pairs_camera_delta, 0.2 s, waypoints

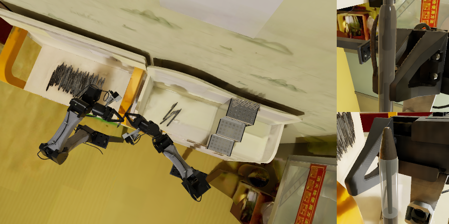R -204 16 1237, -84 -51 19, -9 -22 -97, 10. L -237 37 1228, 85 42 30, 32 3 -95, 65. Camera 1508, 0 -14 -99

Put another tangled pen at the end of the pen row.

R: position x=+2 y=-4 z=-23 rotation rx=+2.8 ry=-2.3 rz=+1.8 grip=-7 | L: position x=+0 y=+9 z=-15 rotation rx=-1.0 ry=+3.1 rz=+1.1 grip=-1
